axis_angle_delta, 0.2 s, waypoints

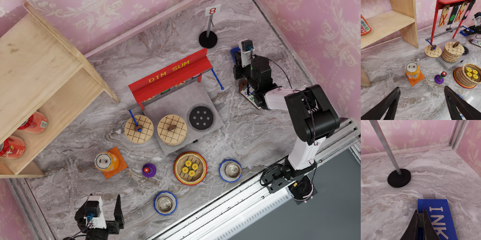R 462 -376 44, 87 -13 -48, -17 -98 -5, 10. L 239 260 240, 73 -46 -51, -53 -85 0, 76. Camera 186 39 1144, 15 -9 -98, -51 -86 0

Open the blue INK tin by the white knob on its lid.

right position: -0.5 -0.8 1.8; rotation: 0.99 -0.13 0.04 17.1; gripper: 0.2
left gripper: 7.7
